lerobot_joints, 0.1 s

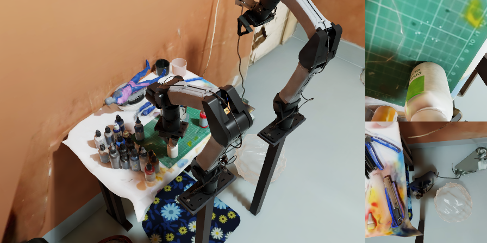R joints -13 77 97 -85 -6 -11, 269 -255 302, 44 0 -90, 0 -100 0, 92. L joints -1 73 47 -65 0 61, 185 206 77, -1 1 -100, -88 -47 0, 25. Camera -404 688 1018, 50 -45 -74, -67 -74 0
{"right_j1.pos": -12.8, "right_j2.pos": 76.8, "right_j3.pos": 97.4, "right_j4.pos": -85.0, "right_j5.pos": -5.6, "right_j6.pos": -11.5, "right_grip.pos": 100, "left_j1.pos": -1.2, "left_j2.pos": 72.6, "left_j3.pos": 46.8, "left_j4.pos": -64.8, "left_j5.pos": -0.3, "left_j6.pos": 60.8, "left_grip.pos": 27}

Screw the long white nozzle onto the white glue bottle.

{"right_j1.pos": -12.8, "right_j2.pos": 76.8, "right_j3.pos": 97.4, "right_j4.pos": -85.0, "right_j5.pos": -5.6, "right_j6.pos": -11.5, "right_grip.pos": 100, "left_j1.pos": -1.2, "left_j2.pos": 75.7, "left_j3.pos": 43.9, "left_j4.pos": -64.7, "left_j5.pos": -0.4, "left_j6.pos": 76.4, "left_grip.pos": 15}
